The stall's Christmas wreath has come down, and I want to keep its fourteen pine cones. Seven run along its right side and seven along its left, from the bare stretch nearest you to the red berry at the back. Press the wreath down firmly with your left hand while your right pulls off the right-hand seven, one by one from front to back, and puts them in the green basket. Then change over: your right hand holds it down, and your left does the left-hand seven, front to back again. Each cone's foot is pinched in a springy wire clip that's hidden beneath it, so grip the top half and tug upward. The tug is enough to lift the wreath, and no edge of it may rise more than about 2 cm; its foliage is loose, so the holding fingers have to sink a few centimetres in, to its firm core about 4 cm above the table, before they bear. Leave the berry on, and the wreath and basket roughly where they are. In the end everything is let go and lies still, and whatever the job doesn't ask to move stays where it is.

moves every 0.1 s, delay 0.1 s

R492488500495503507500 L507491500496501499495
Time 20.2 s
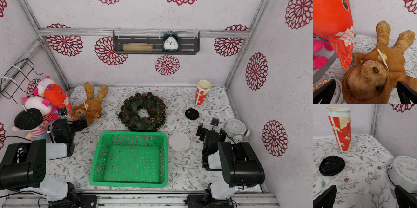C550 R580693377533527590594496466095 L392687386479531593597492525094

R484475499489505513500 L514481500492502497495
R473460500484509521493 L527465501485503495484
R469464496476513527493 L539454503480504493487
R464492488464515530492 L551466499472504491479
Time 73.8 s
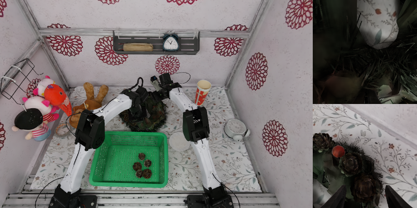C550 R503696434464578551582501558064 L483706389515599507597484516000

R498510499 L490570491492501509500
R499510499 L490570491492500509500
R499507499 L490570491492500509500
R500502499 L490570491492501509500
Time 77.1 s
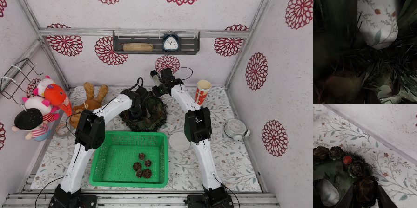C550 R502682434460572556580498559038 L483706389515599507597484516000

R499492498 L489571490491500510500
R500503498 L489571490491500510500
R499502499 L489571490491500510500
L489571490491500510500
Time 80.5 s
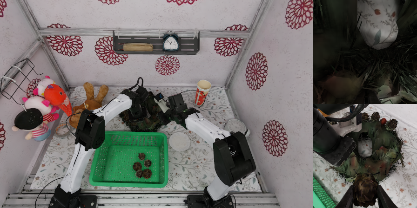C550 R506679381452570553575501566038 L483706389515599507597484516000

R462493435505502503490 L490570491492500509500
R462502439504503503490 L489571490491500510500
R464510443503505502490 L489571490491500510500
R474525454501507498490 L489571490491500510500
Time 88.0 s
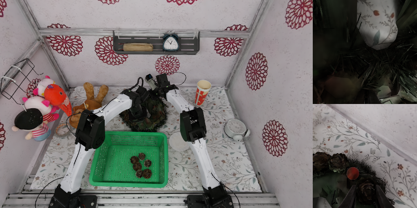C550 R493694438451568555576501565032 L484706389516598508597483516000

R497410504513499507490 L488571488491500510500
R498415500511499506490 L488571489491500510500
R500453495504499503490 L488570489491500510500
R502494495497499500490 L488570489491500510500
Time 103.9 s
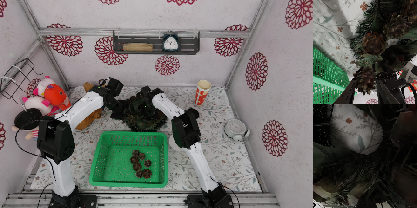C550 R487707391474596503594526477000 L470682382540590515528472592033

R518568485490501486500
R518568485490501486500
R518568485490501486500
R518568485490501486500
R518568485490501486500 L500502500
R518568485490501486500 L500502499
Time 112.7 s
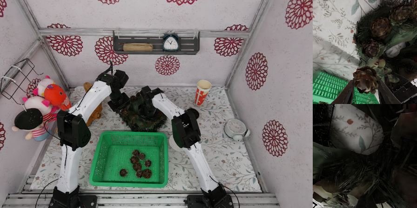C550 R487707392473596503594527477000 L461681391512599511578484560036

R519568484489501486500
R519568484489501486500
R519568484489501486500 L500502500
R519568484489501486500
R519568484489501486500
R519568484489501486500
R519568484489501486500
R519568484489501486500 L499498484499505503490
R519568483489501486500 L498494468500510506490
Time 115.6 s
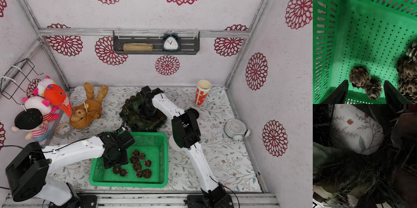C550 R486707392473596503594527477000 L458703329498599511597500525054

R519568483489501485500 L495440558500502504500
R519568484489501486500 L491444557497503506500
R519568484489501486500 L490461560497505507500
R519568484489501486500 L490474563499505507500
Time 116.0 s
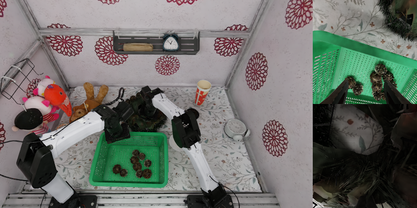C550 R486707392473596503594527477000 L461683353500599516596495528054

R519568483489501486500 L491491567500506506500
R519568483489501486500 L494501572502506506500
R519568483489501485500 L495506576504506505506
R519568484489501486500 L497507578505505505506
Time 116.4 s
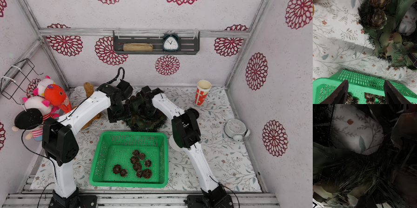C550 R486707392473596503594527477000 L460680378499598518597497525056

R519568483489501486500 L496513562503504505500
R519568483489501485500 L495520546501504505500
R519568483489501485500 L493530521497503506500
R519568484489501486500 L494535509497502505500
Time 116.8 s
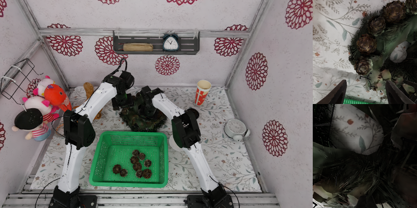C550 R486707392473596503593527477000 L460686399498598522597497523060

R519568483489501486500 L495524504498501504500
R519568483489501485500 L497513504500501503500
R519568483489501486500 L498502507502501502500
R519568484489501486500 L498501506503500502500
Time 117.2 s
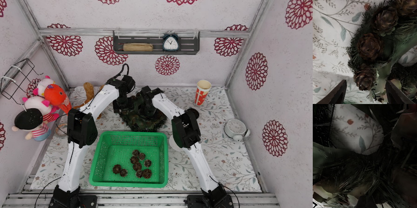C550 R486707392473596503593527477000 L459693398496598517598501521060

R519568483489501485500 L498501506
R519568483489501485500 L497501505
R519568483489501486500 L497501503
R519568483489501486500 L498501502
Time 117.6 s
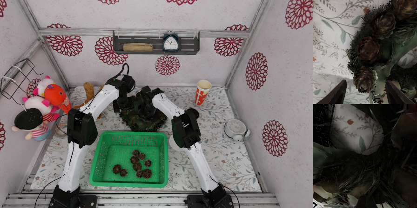C550 R486707392473596503593527477000 L459693400495598519598501521060

R519568483489501485500 L498502500
R519568484489501486500
R519568483489501486500
R519568483489501486500
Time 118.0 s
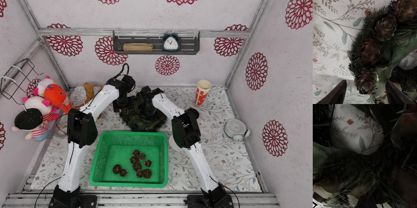C550 R486707392473596503593527477000 L459693400494598520598502521060

R519568483489501485500
R519568484489501486500
R519568483489501486500 L500500500499500500460
R519568483489501485500 L500500500499500500460
R519568483489501485500 L500499500499500500460
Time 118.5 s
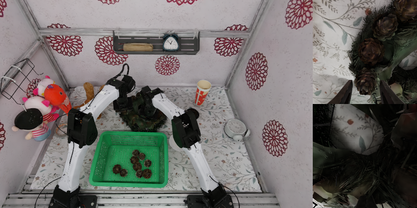C550 R486707392473596503593527477000 L459694400494598520598502521036

R519568483489501486500 L501498500500500499472
R519568483489501485500 L501496501501500499472
R519568483489501485500 L501493501502500499472
R519568483489501486500 L501485503504500498490
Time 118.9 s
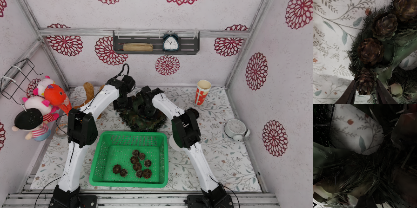C550 R486707392473596503593527477000 L459694400494598519598502521030

R519568483489501485500 L501477505507500498490
R519568483489501485500 L501465503507500498490
R519568483489501485500 L501454502506500498490
R519568483489501485500 L501451501506500498490
R519568483489501485500 L500458498505500499490
R519568483489501485500 L497483492
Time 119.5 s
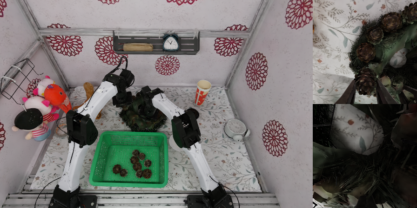C550 R486707392473596503593527477000 L460683403497596526598497521030

R519568483489501485500 L496495490
R519568483489501485500 L498495494
R519568483489501485500 L499494497
R519568483489501485500 L500494498
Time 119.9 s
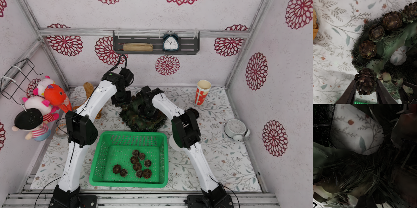C550 R486707392473596503593527477000 L459682401496597524598499521030

R520568483489501485500 L500494498
R519568483489501485500 L500494498
R519568483489501485500 L501494499
R520568483489501485500 L501494499
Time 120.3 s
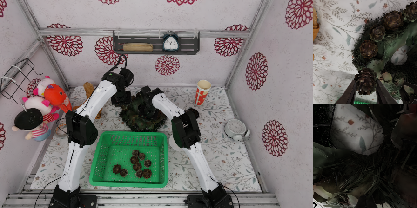C550 R486707392473596503593527477000 L458682401495597524598500521030

R520568483489501485500 L501494499
R519568483489501485500 L501494499
R519568483489501485500 L501495499
R519568483489501485500 L501495499
R519568483489501485500 L501495499
R520568483489501485500 L500497500
R519568483489501485500 L500499500
R519568483489501485500
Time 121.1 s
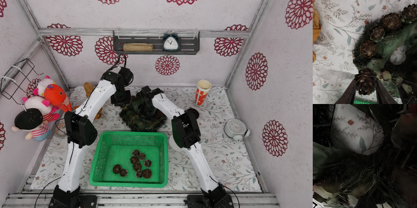C550 R486707392473596503593527477000 L458680401495597525598499521030

R520568483489501485500
R520568483489501485500
R519568483489501485500
R520568483489501485500
R519568483489501485500
R520568483489501485500
R520568483489501485500
R519568483489501485500 L500501486500501500490
R519568483489501485500 L500500472500503500490
R519568483489501485500 L501495452501505499490
R520568483489501485500 L507484445506507497490
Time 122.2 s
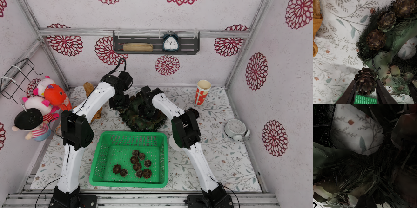C550 R486707392473596504593527477000 L456683392493598519598503520030

R520568483489501485500 L511481440507508496490
R520568483489501485500 L511484438507508496490
R519568483489501485500 L509492438506507496490
R520568483489501485500 L506499436504506497490
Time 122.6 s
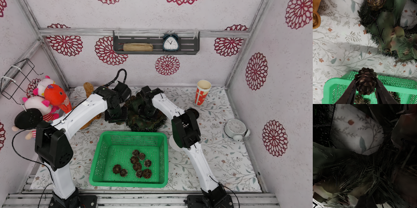C550 R486707392473596504593527477000 L457678369496597522599502510030

R520568483489501485500 L505510440503504498490
R520568483489501485500 L505520445503503498490
R519568483489501485500 L505536457
R520568483489501485500 L505546467502498498490
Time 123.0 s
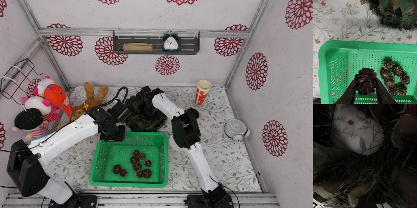C550 R486707392473596504593527477000 L457682346498597523600501501030

R520568483489501485500 L506552477503496497490
R519568483489501485500 L508554482504496496490
R519568483489501485500 L509547487505496495490
R519568483489501485500 L511539491505496495490
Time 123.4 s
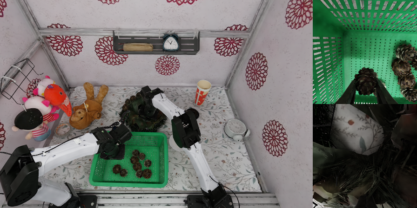C550 R486707392473596504593527477000 L455700333496598521600504500030

R520568483489501485500 L512522500506497494527
R520568483489501485500 L511510505505497495527
R520568483489501485500 L508506504502497496523
R520568483489501485500 L505501503
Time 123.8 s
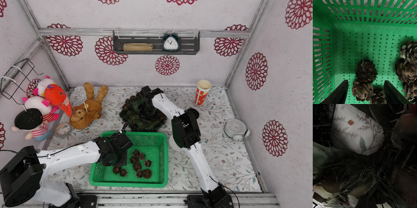C550 R486707392473596504593527477000 L457706331499597525600500502055

R520568483489501485500 L502491511
R520568483489501485500 L499480521
R520568483489501485500 L497462537
R519568483489501485500 L493450548
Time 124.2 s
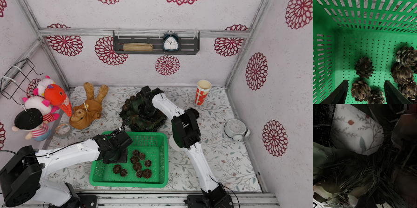C550 R486707392473596504593527477000 L458702336500596527600498505055

R520568483489501485500 L490448552497503502500
R520568483489501485500 L487453550495505503500
R520568483489501485500 L484469553493506505500
R519568483489501485500 L483481558493507505500
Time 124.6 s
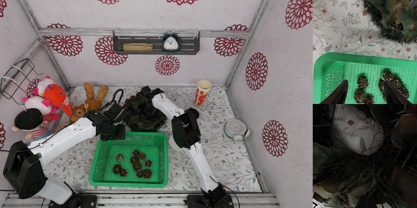C550 R486707392473596504593527477000 L455682356502595532600495508055

R520568483489501485500 L486500565494507504505
R520568483489501485500 L489512569495508503505
R520568483489501485500 L499519572497508502505
R520568483489501485500 L507520575498507501500
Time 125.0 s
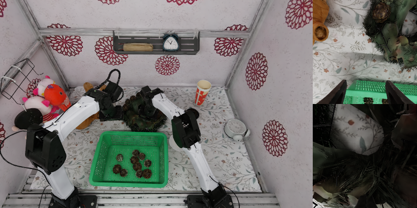C550 R486707392473596504593527477000 L450679379499595530600500506060

R520568483489501485500 L519520573500507501505
R520568483489501485500 L524521569500506501500
R520568483489501485500 L520529550498505501500
R520568483489501485500 L513537534497503501500
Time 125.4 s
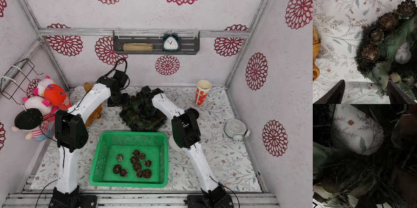C550 R486707392473596504593527477000 L456683405500594533600500501065

R520568483489501485500 L504545515495502501500
R520568483489501485500 L501546511496501501500
R520568483489501485500 L501534510
R520568483489501485500 L501526509
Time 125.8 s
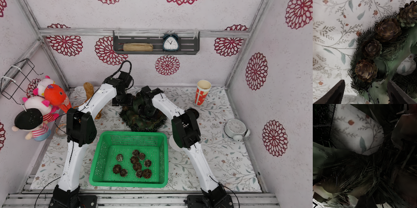C550 R486707392473596504593527477000 L458692410499595531600502500065

R520568483489501485500 L501520508
R520568482489501485500 L500518506
R520568482489501485500 L500518505
R520568483489501485500 L500518505
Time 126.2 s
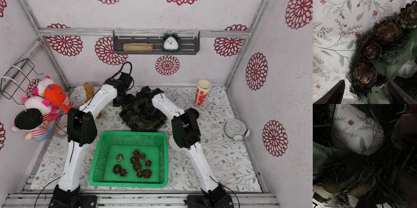C550 R486707392473596504593527477000 L458694411499595531600501500065

R519568483489501485500 L499517503
R519568482489501485500 L499512502
R520568483489501485500 L499504501
R520568483489501485500
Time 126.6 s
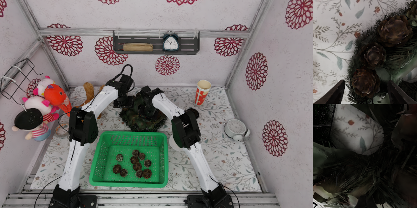C550 R486707392473596504593527477000 L458699411498596530600502500065

R520568482489501485500 L502497500
R520568482489501485500 L502497500
R520568483489501485500 L501497500
R519568483489501485500 L501498500
